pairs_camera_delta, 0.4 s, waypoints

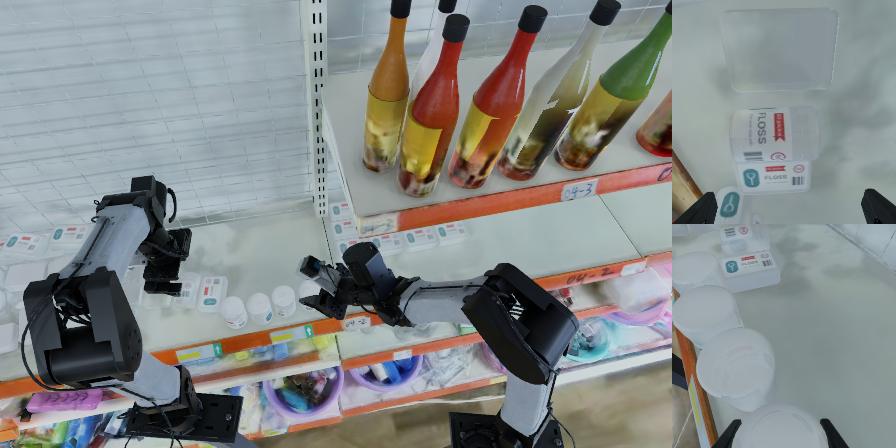R -60 146 889, -81 10 57, 28 -79 54, 48. L -331 104 870, 1 52 85, -1 -85 52, 89. Camera 885, 2 -55 -83

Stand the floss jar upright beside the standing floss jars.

R: position x=+0 y=+0 z=+0 grip=-45 | L: position x=-7 y=+11 z=+7 rotation rx=-2.8 ry=-2.0 rz=-0.1 grip=+1
